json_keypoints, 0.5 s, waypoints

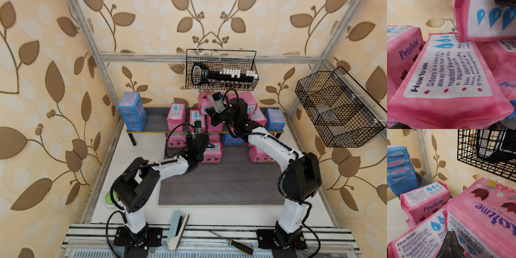R 491 9 293, 67 69 -27, 71 -70 0, 0. L 440 57 191, 97 -1 -25, -1 -100 0, 66. Camera -123 69 882, 64 1 -77, 1 -100 0
{"right": {"points": [409.9, -73.3, 325.0, 483.5, 16.4, 292.9, 497.8, 2.4, 292.8]}, "left": {"points": [323.3, 58.4, 220.2, 439.0, 14.1, 190.5, 440.1, 99.9, 190.7]}}

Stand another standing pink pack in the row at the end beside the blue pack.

{"right": {"points": [409.0, -72.3, 324.0, 483.5, 17.0, 292.5, 497.7, 2.9, 292.5]}, "left": {"points": [256.9, 60.4, 220.4, 373.0, 38.2, 189.6, 372.8, 84.0, 189.8]}}
